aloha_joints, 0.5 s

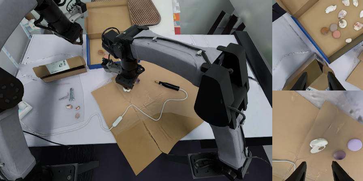R joints 43 132 114 -69 1 -18, 336 3 61, 3 3 -100, 88 -48 2, 47. L joints -11 130 131 -73 4 22, 497 208 157, 27 -11 -96, -55 -83 -6, 38. Camera 61 7 564, 42 -6 -90, -7 -100 3
[-0.186, 2.273, 2.290, -1.282, 0.063, 0.391, 0.41, 0.749, 2.299, 1.989, -1.207, 0.015, -0.322, 0.51]

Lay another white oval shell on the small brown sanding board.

[-0.186, 2.274, 2.290, -1.283, 0.063, 0.391, 0.40, 0.752, 2.340, 1.987, -1.202, 0.014, -0.328, 0.52]
